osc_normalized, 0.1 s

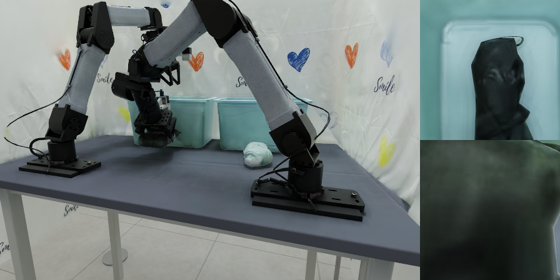R 190 112 58, 56 5 -83, 11 -99 1, 69. L 388 160 238, 11 -40 -91, -99 -10 -8, 80. Camera -478 -276 214, 93 31 -21, 32 -95 0

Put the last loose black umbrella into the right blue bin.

[-0.029, -0.003, 0.038, 0.000, 0.000, 0.000, 0.41, 0.000, 0.000, 0.000, 0.000, 0.000, 0.000, -0.72]
